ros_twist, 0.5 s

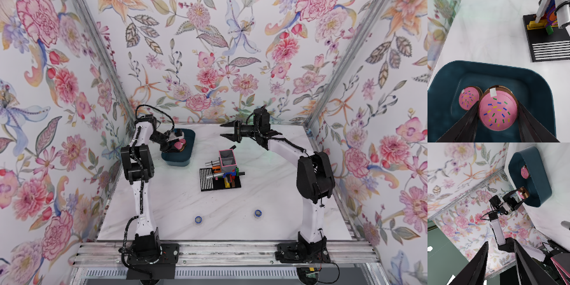R 466 20 251, 21 96 -19, -54 -4 -84, 41. L 496 260 90, 12 -68 -73, -99 -7 -9, 58. Camera -124 71 882, 63 -1 -77, 0 -100 1

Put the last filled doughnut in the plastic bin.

right_twist: {linear: {x: 0.000, y: 0.000, z: 0.000}, angular: {x: 0.00, y: 0.00, z: 0.00}}
right_gripper: {position: 0.042}
left_twist: {linear: {x: 0.001, y: -0.011, z: -0.046}, angular: {x: 0.18, y: 0.08, z: 0.00}}
left_gripper: {position: 0.057}
